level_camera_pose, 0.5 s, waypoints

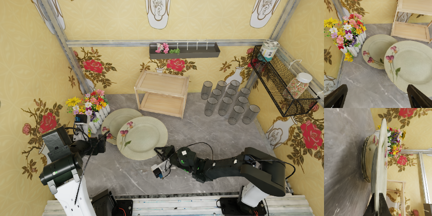R -34 748 351, -81 25 52, -16 -97 20, 4. L -281 567 323, 2 61 79, 100 -1 -2, 90. Camera 887, -1 77 64, 100 1 0
R491687338419525552484403520004 L430642331502561579600499498090

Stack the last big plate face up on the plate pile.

R479680349405518525484402511000
